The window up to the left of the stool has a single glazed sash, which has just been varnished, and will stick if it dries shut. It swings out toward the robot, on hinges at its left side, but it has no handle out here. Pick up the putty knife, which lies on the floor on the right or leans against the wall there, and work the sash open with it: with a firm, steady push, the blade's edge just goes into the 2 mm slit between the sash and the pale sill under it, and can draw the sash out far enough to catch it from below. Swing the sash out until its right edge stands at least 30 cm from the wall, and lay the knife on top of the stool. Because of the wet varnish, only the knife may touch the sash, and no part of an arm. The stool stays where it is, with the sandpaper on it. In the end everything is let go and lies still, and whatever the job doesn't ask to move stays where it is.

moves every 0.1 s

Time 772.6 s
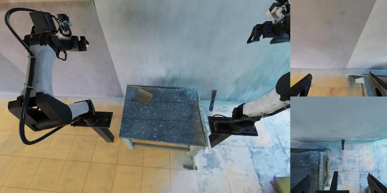C555 R624593383505587549599500489092 L412595401506555583600499493092

R503508502
R505515505500499501500
R510525508
R513530509502498502500
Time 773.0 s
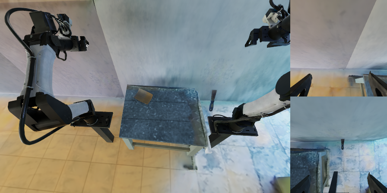C555 R627601385505588547599501489092 L412595401506555583600499493092

R509526506502498502500
R508525505503497503492
R508526506505496503492
R510531506504496503500
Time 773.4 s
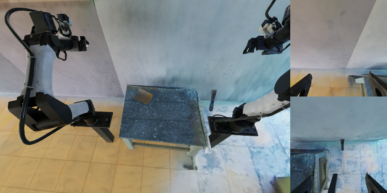C555 R631613388502588547599503489085 L412595401506555583600499493092

R505521504503496502500
R505521504504496502500
R508526506505496502500
R509534505504497503495
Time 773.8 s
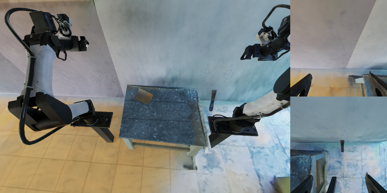C555 R634624389500587549599505491084 L412595401506555583600499493092

R505525504503497503500
R505526504503496503494
R507531506504496503500
R509539505503497503500
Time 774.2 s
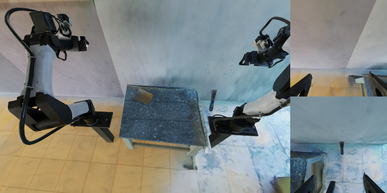C555 R637634391499585552600506493077 L412595401506555583600499493092

R505531503502497503500
R504530502502497503500
R506532504504497503500
R507539503503497503500
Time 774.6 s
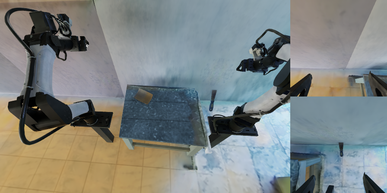C555 R639646392497584554600507494077 L412595401506555583600499493092

R504532500502497504500
R503531501502497503492
R504532503504497502492
R504540502503498503500
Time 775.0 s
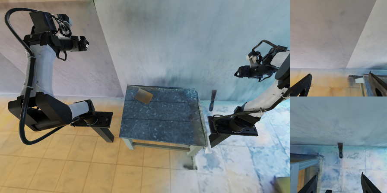C555 R642658392496583555600509495070 L412595401506555583600499493092

R501532499502498503500
R501531500502498503495
R502532502503498502495
R502540501502498502500
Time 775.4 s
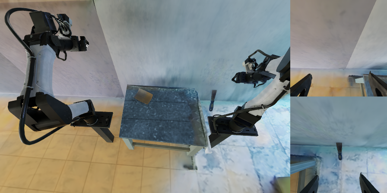C555 R643670393495582557599509496065 L412595401506555583600499493092

R500533498501498503500
R499532498502499502500
R501533501503499501500
R499541499502499502500
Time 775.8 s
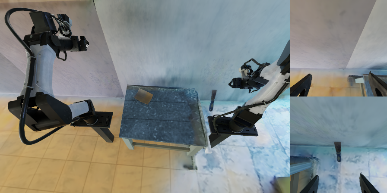C555 R643682393495581558600509496065 L412595401506555583600499493092

R498533497501499503500
R497532497501499502494
R499533501503499501494
R497541499
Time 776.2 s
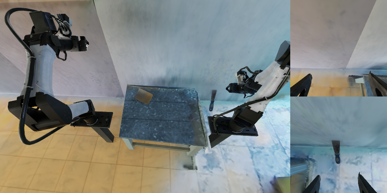C555 R643694393496580560600508496060 L412595401506555583600499493092

R495534496500500502500
R495533497501500501500
R497534500503500500500
R494543497502501501500
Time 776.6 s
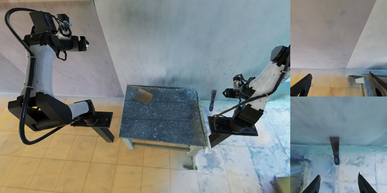C555 R643706392497579561600507496060 L412595401506555583600499493092

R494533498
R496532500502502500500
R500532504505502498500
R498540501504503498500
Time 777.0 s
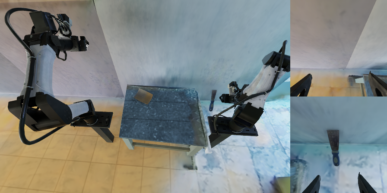C555 R641718390499577563600505495060 L412595401506555583600499493092

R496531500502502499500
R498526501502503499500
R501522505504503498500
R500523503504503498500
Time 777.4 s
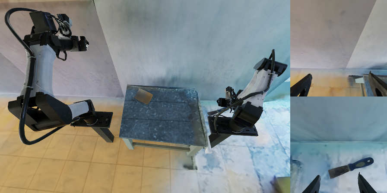C555 R640727389502576565600503494060 L412595401506555583600499493092

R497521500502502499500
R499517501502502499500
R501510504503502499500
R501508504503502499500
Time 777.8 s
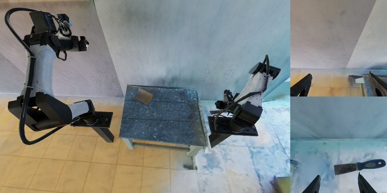C555 R639732388503575566600502492060 L412595401506555583600499493092

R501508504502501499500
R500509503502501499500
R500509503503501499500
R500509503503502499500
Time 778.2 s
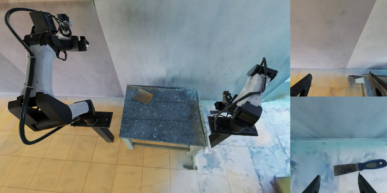C555 R638735387504574567600501492060 L412595401506555583600499493092

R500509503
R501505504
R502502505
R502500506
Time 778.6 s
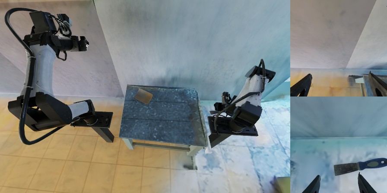C555 R638737387505574567600501491060 L412595401506555583600499493092

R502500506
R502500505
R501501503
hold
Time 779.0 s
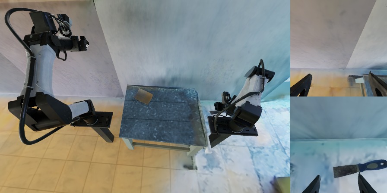C555 R638737388506573568600501491060 L412595401506555583600499493092

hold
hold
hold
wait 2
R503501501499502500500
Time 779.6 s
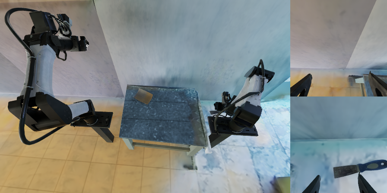C555 R638737388506573568600501490060 L412595401506555583600499493092

R505501502498505501500
R510502504497510502500
R514503505496514504500
R520501507496520504500
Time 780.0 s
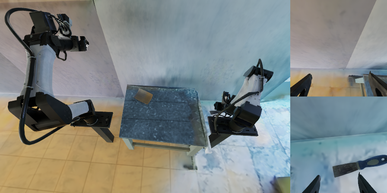C555 R640740388509576564598504481060 L412595401506555583600499493092

R524498509496523504500
R526494511496526503500
R528491514497527502500
R527490513498529501500
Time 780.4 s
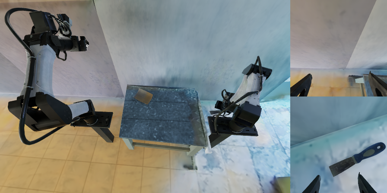C555 R643742388518583553591506459060 L412595401506555583600499493092

R526491511498529501500
R524491509498530501500
R523490509499530501500
R522488510500530500500
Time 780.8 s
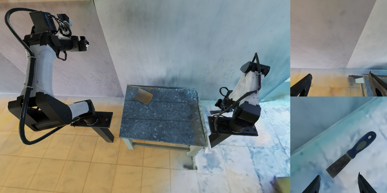C555 R647744387528587540576505436060 L412595401506555583600499493092

R521488510500530500500
R520487509500530500500
R520486510501531499500
R519486511502531499500
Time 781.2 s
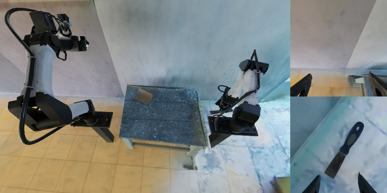C555 R649745385534591524556502417060 L412595401506555583600499493092

R519486511502530498500
R518486510502530498500
R517485511502530498500
R517484512503527497500
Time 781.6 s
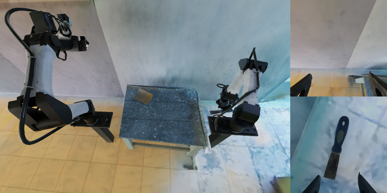C555 R650746384536593508530497405060 L412595401506555583600499493092

R516483514504525496500
R515484513504520496500
R514484513504517496500
R512484513504511496500
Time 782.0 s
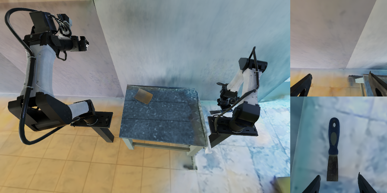C555 R652746383537593500512495401060 L412595401506555583600499493092

R511484514504507496500
R511484514503503496500
R510485514503502496500
R510485514503501496500
